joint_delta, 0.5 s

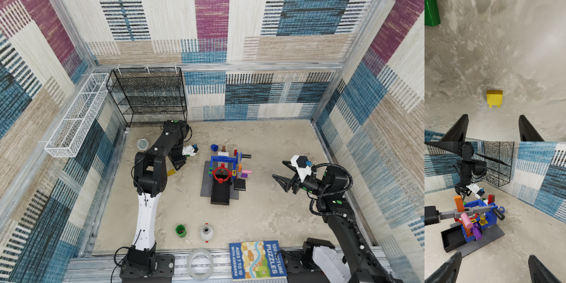R joints -11 50 27 2 -57 -19, 280 -214 223, 66 72 -21, 74 -67 0, 73. L joints -14 137 121 -83 -10 46, 426 233 56, -11 21 -97, -87 -49 -1, 54. Camera -112 48 915, 62 0 -79, -3 -100 -2

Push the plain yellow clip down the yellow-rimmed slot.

R500500500500500500501 L501513490499485488500
